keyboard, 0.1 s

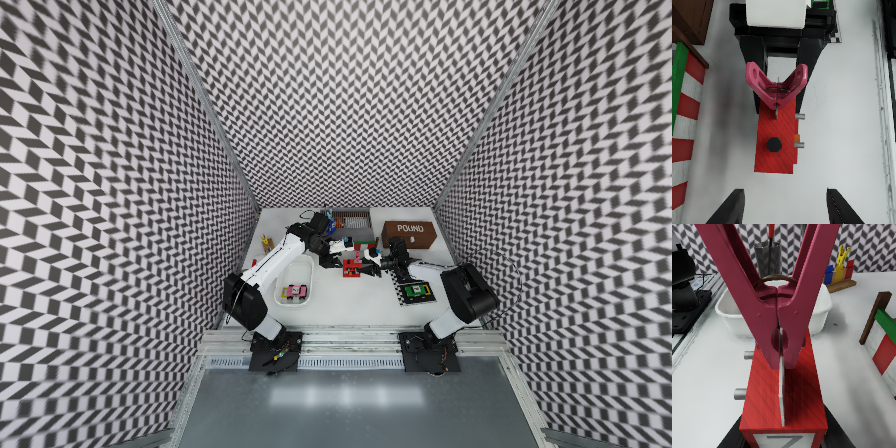R 96 762 380, -96 27 0, 0 1 100, 34. L 8 684 371, 62 78 -1, 4 -5 -100, 51. Camera 896, -1 77 63, 100 1 0

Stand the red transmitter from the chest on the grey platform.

R> x34 L> a1 f5 l3 x5
